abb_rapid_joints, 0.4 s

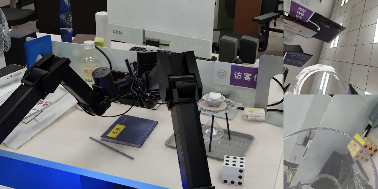R joints 36 129 99 20 32 67, 583 -13 181, 98 4 -19, -15 -47 -87, 78. L joints -18 148 101 69 35 -130, 593 17 163, 57 -78 27, 25 47 85, 64. Camera -749 -468 699, 85 34 -39, 37 -93 0
T_ROB_R: MoveAbsJ [36.2,129.4,99.0,20.1,32.2,67.2], vmax, fine, tool0;
T_ROB_R: g_MoveTo 77.8;
T_ROB_L: MoveAbsJ [-18.2,147.8,100.9,68.6,34.9,-129.9], vmax, fine, tool0;
T_ROB_L: g_MoveTo 63.8;

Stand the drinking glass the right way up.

T_ROB_R: MoveAbsJ [36.2,129.3,99.0,20.2,32.2,67.2], vmax, fine, tool0;
T_ROB_R: g_MoveTo 37.0;
T_ROB_L: MoveAbsJ [-18.2,147.8,100.9,68.6,34.8,-130.0], vmax, fine, tool0;
T_ROB_L: g_MoveTo 87.3;
